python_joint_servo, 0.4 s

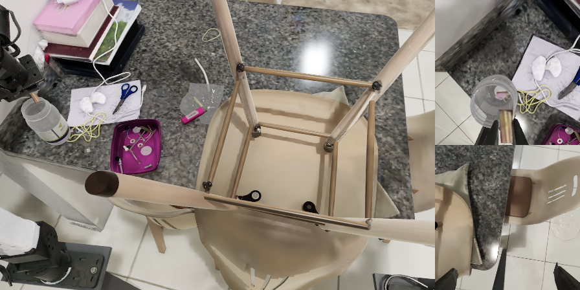R joints -12 77 99 -84 -7 -11, 276 -438 315, 50 2 -87, 2 -100 -1, 92. L joints 14 89 81 -57 -10 -24, 348 516 189, 35 27 -90, 64 -77 2, 12. Camera -93 -4 707, 53 10 -84, 11 -99 -5
right.servo_j([-0.215, 1.339, 1.727, -1.462, -0.117, -0.192])
right.gripper.move(0.092)
left.servo_j([0.238, 1.555, 1.408, -1.002, -0.175, -0.416])
left.gripper.move(0.012)

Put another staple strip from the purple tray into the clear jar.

left.servo_j([0.269, 1.562, 1.324, -0.926, -0.172, -0.366])
left.gripper.move(0.008)
